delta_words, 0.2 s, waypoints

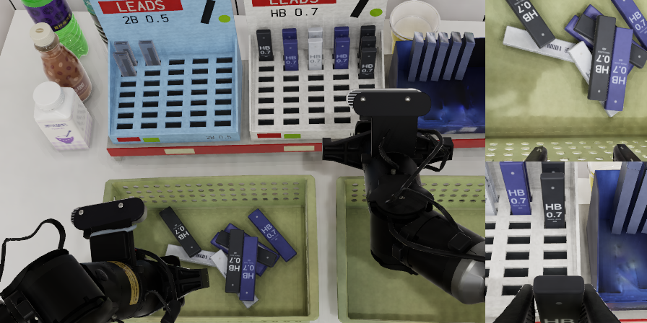R 99 704 406, 4 54 84, 100 0 -5, 19. L -158 715 211, 21 93 32, 97 -23 4, 30. Camera 879, -9 89 45, 99 10 0

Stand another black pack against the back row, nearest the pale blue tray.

R left 4 down 5 away 16 tipaway 1 ccw 1 close 12 L right 1 up 10 away 8 tipaway 4 cw 1
